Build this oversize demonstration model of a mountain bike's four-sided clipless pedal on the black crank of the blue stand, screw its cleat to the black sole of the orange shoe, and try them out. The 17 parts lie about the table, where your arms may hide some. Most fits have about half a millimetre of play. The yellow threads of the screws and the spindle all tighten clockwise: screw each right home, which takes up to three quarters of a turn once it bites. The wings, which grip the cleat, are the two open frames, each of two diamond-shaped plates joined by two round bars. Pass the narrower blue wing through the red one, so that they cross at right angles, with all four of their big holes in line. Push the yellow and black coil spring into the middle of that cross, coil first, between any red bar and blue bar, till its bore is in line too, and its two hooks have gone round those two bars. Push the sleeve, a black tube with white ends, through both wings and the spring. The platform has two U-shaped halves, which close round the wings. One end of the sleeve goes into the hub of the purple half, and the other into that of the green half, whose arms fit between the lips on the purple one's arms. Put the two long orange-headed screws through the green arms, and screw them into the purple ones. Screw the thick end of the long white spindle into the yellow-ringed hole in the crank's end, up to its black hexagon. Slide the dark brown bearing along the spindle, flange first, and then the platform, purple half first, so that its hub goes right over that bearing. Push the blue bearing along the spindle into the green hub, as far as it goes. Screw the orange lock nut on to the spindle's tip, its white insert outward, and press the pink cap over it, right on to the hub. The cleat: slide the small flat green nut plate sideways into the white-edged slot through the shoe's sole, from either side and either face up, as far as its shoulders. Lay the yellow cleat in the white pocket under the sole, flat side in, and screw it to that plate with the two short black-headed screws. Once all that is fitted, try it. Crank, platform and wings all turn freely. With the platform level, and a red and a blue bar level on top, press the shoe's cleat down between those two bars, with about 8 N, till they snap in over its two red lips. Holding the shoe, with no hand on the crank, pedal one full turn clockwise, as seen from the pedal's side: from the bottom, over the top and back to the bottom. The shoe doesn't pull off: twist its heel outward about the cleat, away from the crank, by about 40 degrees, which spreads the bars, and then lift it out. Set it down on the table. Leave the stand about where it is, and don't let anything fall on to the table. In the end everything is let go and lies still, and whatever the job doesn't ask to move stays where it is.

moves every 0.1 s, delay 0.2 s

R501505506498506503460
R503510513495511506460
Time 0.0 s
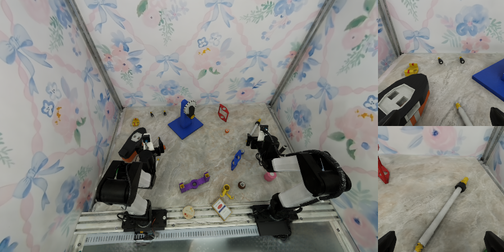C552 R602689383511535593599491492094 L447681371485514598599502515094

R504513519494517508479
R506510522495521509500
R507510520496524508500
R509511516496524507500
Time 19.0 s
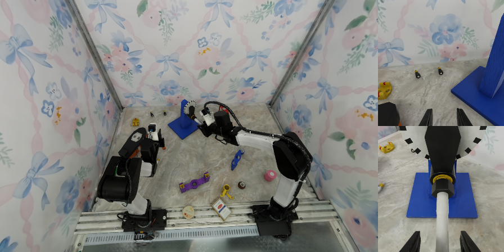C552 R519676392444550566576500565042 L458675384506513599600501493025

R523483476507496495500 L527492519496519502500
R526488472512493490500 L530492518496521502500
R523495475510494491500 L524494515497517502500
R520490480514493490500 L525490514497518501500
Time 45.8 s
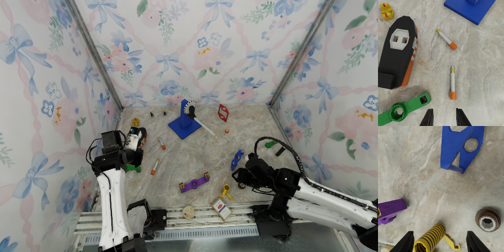C552 R561690319465585539590542489055 L443660338513580559598500479024

R520502490496495483500 L498507496496499500500
R519500490497495484500 L499505497
R518499491497495483500 L499503498
R514498493498496487500
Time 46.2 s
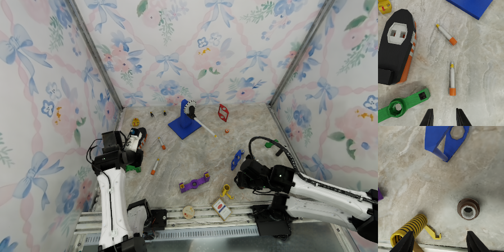C552 R564692315478592532597525494055 L443661337512582556598500479024

R515498494498497488500
R515497495499497488500
R515496494498496487500
R515497493498496486500
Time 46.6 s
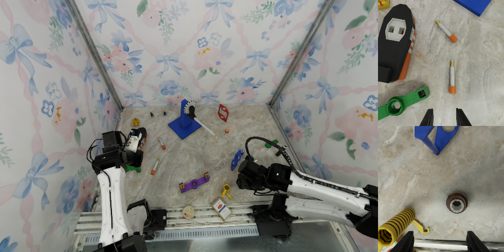C552 R567692313487595528599514498055 L443662336512583555598499480024

R515496494499497488500
R513497496500498491500
R511496499500500493500
R509496500501500495500
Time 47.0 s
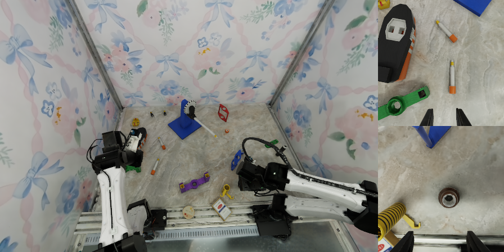C552 R569692311495597525600505503055 L443662336512583555598499480024

R508496501501500496500
R507496501501500496500
R506496501501501497500
R504497501
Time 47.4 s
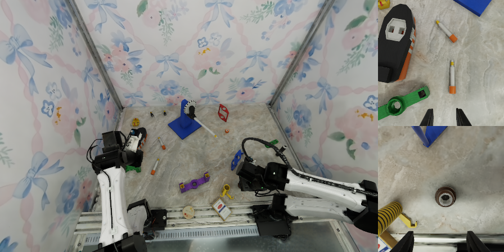C552 R570692311497597525600502504055 L443662336512583555598499480024

R503500500
hold
hold
hold
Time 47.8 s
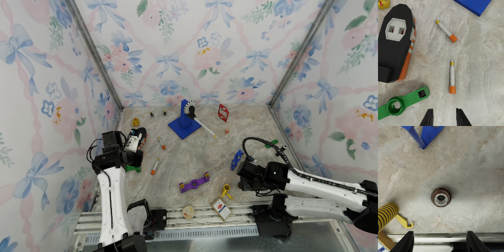C552 R571691312499596526600500504055 L443662336512583555598499480024

hold
R500514503
R500526506
R501526506
R499527507
R496524509
R496526508
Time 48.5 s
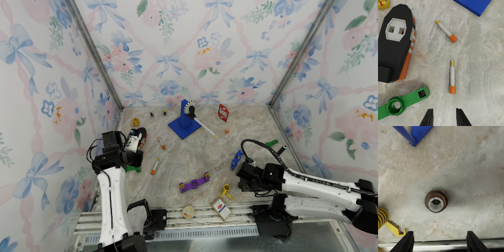C552 R573697312502597526600498502055 L443662336512583555598499480024

R497519505
R495515505
R495514505
R498516503
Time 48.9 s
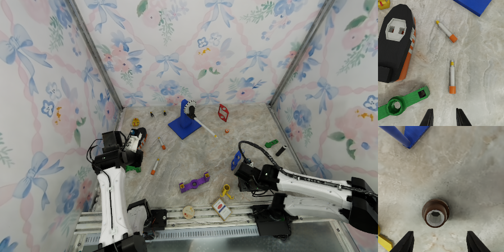C552 R572702314501597526600498502055 L443662336512583555598499480024

R499514501
R498513501
R498513502
R499515501
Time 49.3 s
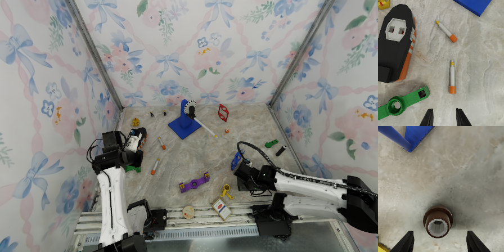C552 R572705315501596527600499502055 L443662336512583555598499480024

R500514501
R499510500
R499507499
R499506498
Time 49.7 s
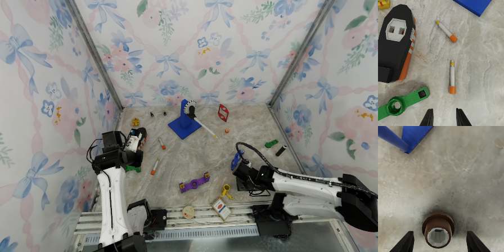C552 R572708316501596527600499502055 L443662336512583555598499480024

R500506497
R500506497
R500506497
R500504498
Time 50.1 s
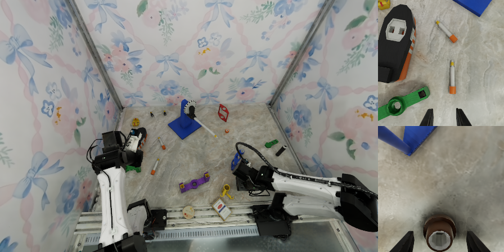C552 R571708317500596527600499503055 L443662336512583555598499480024

R500502499
hold
hold
hold
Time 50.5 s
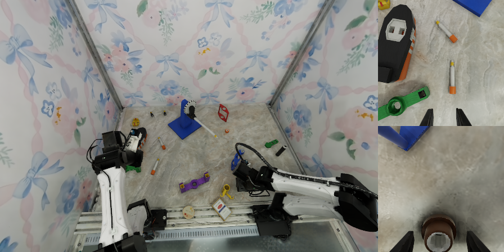C552 R572710316499597526600500503055 L443662336512583555598499480024

hold
R500500500500500500460
R500500500500500500460
R500500500500500499462
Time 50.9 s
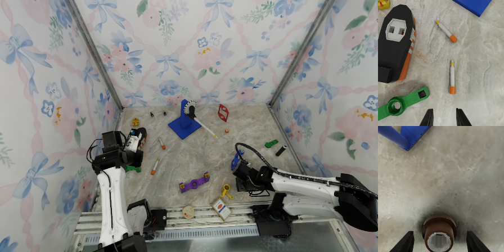C552 R571710316499597526600500504047 L443662336512583555598499480024

R500500500500500499473
R500500500500500499473
R500499500500500500473
hold
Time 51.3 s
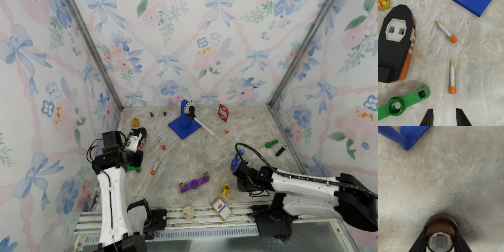C552 R571710316499597526600500504028 L443662336512583555598499480024

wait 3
R499481502502502502490
R498462503505504504490
R495456507509508509490
R495461509512512513490
R499475507511515513490
R500482507511516514490
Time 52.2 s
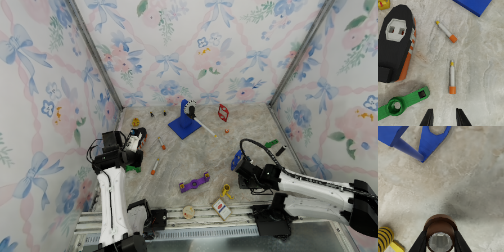C552 R569700318493595531600507500028 L443662336512583555598499480024

R498484509511517516490
R498486510512517518490
R495485511512517520490
R494483513512516521490
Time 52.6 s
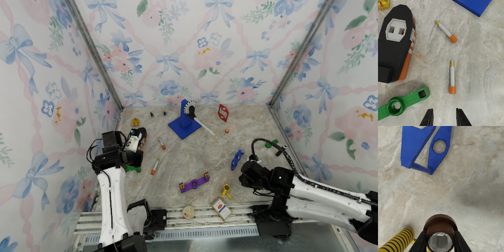C552 R569694319484590542597523488028 L443662336512583555598499480024

R492481513512516522490
R492480513511516523490
R491480514511516524490
R491479515510516524490
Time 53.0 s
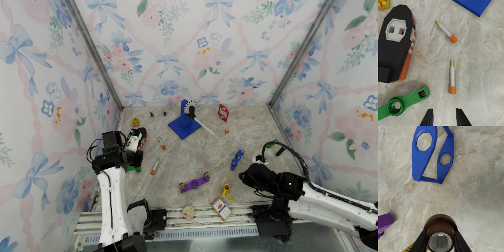C552 R568690321474581553588543478028 L443662336512583555598499480024

R486480519509516525490
R482479523510515526490
R473480531510514527490
R467479537510514528490
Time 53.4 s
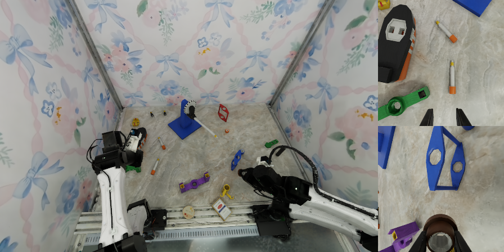C552 R565686324466571562573562470028 L443662336512583555598499480024

R472481531509510523490
R472478534510510525490
R471475538512511527490
R470474542513511530490
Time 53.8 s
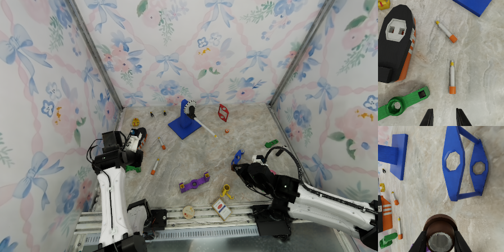C552 R558686331462563568558573465028 L443662336512583555598499480024

R470476543513511531490
R476472541515510533490
R478465539517510535490
R483460536519509536490
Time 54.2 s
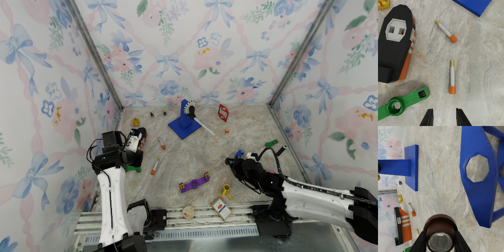C552 R551688341460553575541583462028 L443662336512583555598499480024

R488460533519508536490
R494459530519507536490
R497456527520507536490
R497457518518504529490
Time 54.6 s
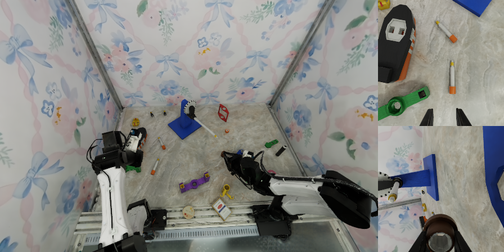C552 R548687350458537583516593466028 L443662336512583555598499480024

R495457515516502525490
R495459514515501521490
R496468514512501517490
R495473512510500514490
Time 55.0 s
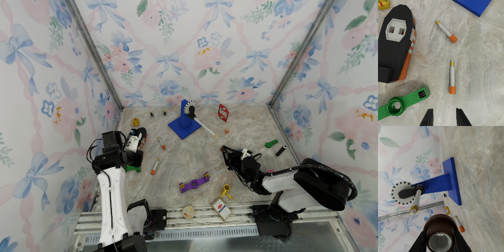C552 R547683356457520588494597475028 L443662336512583555598499480024

R493471511510500512490
R491472511509499510490
R491476511508499508490
R491480510506499507490
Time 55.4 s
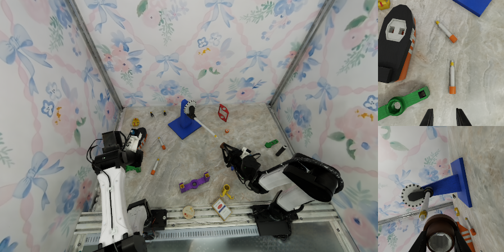C552 R547681359458514590487597479028 L443662336512583555598499480024

R493482508506499506490
R495483505505499506490
R497484503505499505490
R497484503505499505490
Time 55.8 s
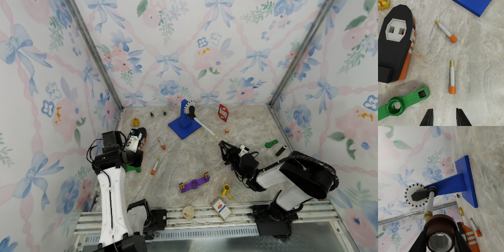C552 R545679362458512590485597480028 L443662336512583555598499480024

R497484503505499505490
R497484503505499505490
R498485503505499505490
R498489502503499503490
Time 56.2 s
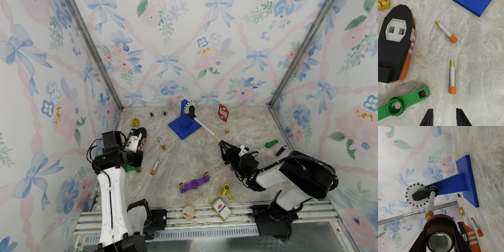C552 R545679362458511590484597481028 L443662336512583555598499480024

R499494501
R499498500
hold
hold
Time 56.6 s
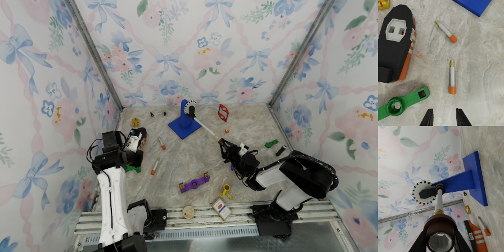C552 R544676363457506590480597484028 L443662336512583555598499480024

hold
R498499501499502499490
R496498503498503499490
R494498505497504498490
R495501505496505497490
R497505502496504496490
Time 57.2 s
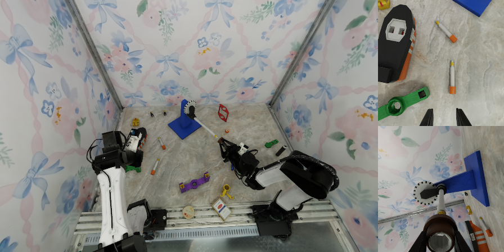C552 R543674364457506590480597484028 L443662336512583555598499480024

R500508500496503496490
R502508499497502497490
R501506499497502498490
R501504499
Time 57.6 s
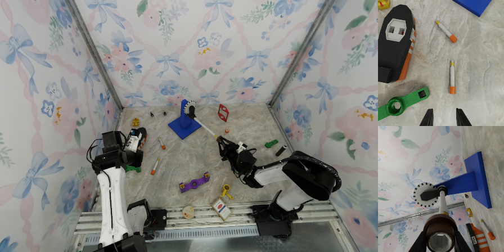C552 R542674365459508591481597483028 L443662336512583555598499480024

R501504499
R500502499
hold
hold
